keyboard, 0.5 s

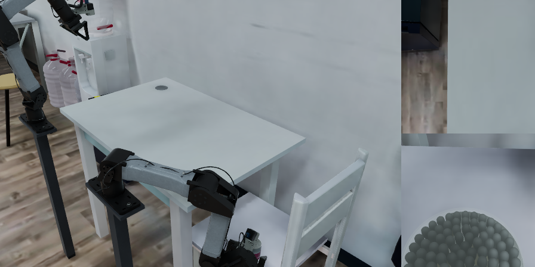R 180 959 869, 58 34 74, 78 3 -63, 92. L -503 374 1514, 34 88 32, 67 1 -74, 92. Camera 696, 0 49 87, 100 0 0

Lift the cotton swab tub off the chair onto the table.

R> s1 x23
